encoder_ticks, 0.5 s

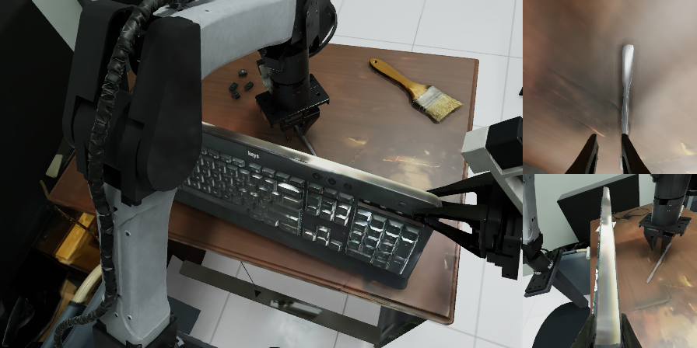R joints 6 86 48 -32 -69 -54, 261 -44 169, 2 94 -34, 97 -11 -23, 23. L joints -9 128 99 -65 0 -53, 404 168 36, -7 1 -100, 69 -72 -5, 24. Camera 72 9 570, 39 31 -87, 35 -92 -17
2120,3027,2600,1684,1264,1429,23,1951,3499,3174,1305,2046,1449,24

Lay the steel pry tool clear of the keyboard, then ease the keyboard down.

2120,3027,2600,1684,1264,1429,12,1920,3458,3138,1344,2054,1404,25
